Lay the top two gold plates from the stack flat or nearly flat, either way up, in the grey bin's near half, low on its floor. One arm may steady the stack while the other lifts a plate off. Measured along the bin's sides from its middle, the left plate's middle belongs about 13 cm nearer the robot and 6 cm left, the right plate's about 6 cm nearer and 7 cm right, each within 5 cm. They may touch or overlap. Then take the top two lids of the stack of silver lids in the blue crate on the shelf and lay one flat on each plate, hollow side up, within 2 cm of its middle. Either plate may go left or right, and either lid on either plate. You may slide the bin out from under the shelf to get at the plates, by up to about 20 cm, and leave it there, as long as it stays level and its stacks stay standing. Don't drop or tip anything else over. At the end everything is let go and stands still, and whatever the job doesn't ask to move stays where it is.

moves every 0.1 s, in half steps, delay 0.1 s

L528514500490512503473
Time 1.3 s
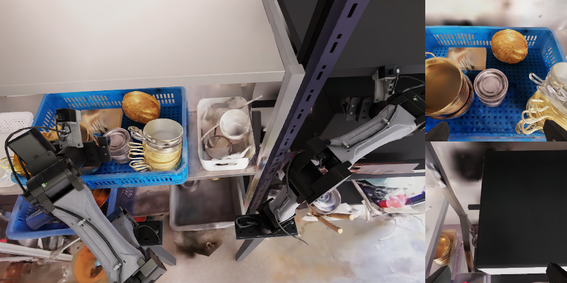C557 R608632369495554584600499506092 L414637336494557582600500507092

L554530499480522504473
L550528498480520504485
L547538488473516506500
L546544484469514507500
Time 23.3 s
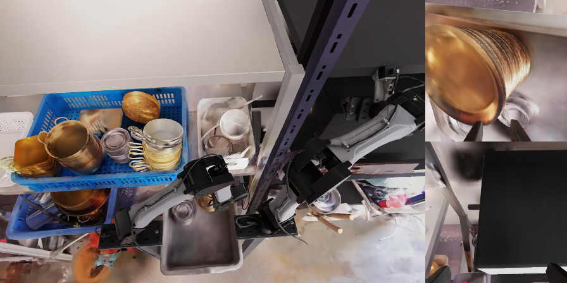C557 R608632369495554584600499506092 L504772341492592539515539409028

L496504500
L494504498
L494504498
L494504498
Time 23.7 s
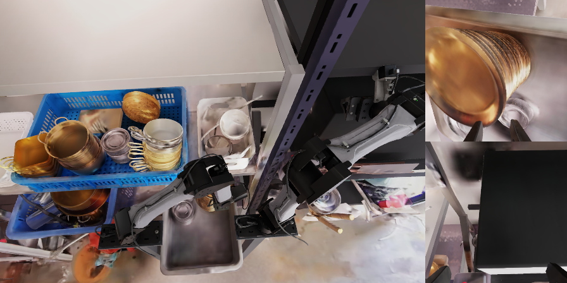C557 R608632369495554584600499506092 L505772341492592539515540409028

L494504498
L494518499496498502508
L496530500494496501508
L498538500492494501500
L496536498492496501500
L486536495494496503500
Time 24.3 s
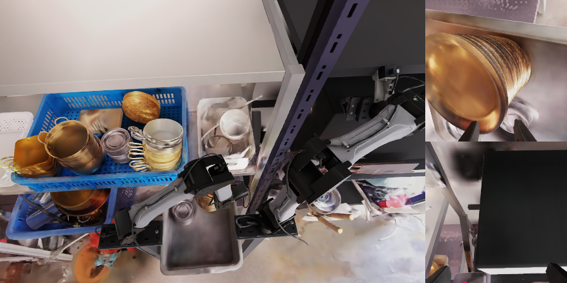C557 R608632369495554584600499506092 L506774342494592538517539409035

L484534495496498504500
L484538497496498506500
L488538499
L490536501
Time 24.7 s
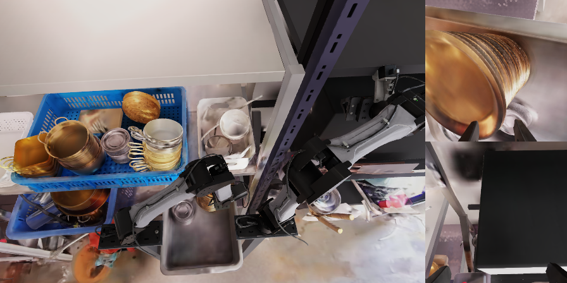C557 R608632369495554584600499506092 L505777343493593537517537409035

L490534499
L488528497
L490524495
L492520495
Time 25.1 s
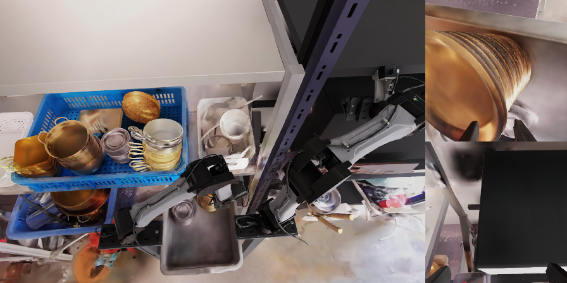C557 R608632369495554584600499506092 L505779343492593536518537409035

L492520495
L492520495
L493520493
L491516493
L494510496
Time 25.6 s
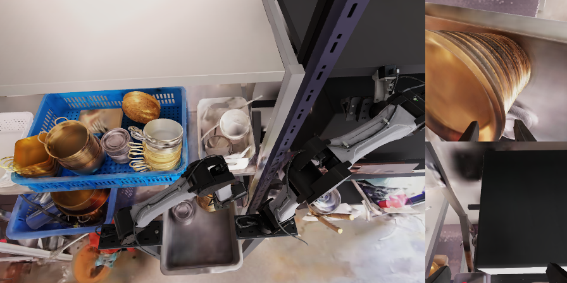C557 R608632369495554584600499506092 L504780343491593536518537409035

hold
hold
hold
hold
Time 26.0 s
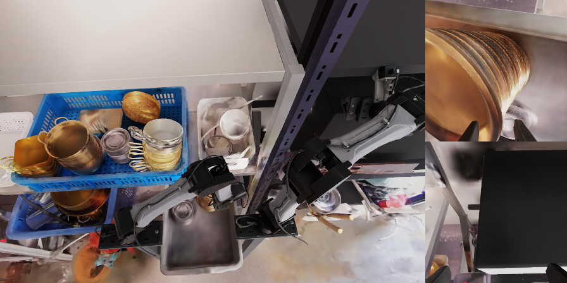C557 R608632369495554584600499506092 L504781343491593535517536409035

hold
L498500500500500500470
L498500500500500500470
L498500500500500500486
